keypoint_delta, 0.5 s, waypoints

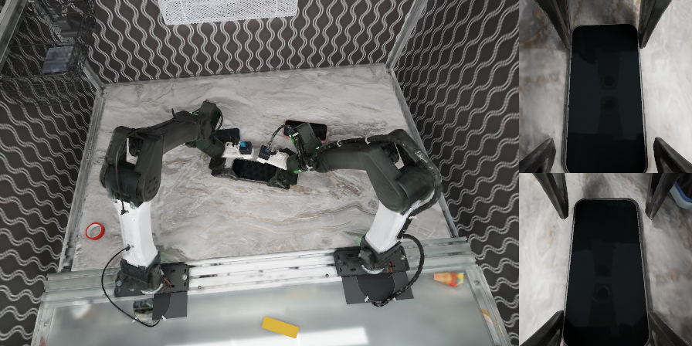R 24 834 427, -66 74 11, 18 1 98, 75. L -84 822 446, 59 80 -12, -18 -1 -98, 84. Camera 848, -2 89 46, 100 2 0

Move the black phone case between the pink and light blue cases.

R500500500507500539492499460 L500500500494503496495504505
